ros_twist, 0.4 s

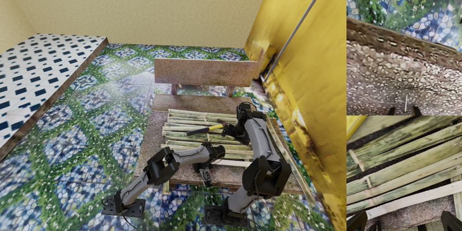R 346 -304 174, 15 -6 -99, -39 -92 0, 92. L 212 -135 15, -2 2 -100, -30 95 2, 20. Camera -77 17 859, 64 3 -77, 7 -100 2

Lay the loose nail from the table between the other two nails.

right_twist: {linear: {x: 0.000, y: 0.000, z: 0.000}, angular: {x: 0.00, y: 0.00, z: 0.00}}
right_gripper: {position: 0.092}
left_twist: {linear: {x: -0.002, y: 0.001, z: 0.000}, angular: {x: 0.00, y: 0.00, z: -0.01}}
left_gripper: {position: 0.021}
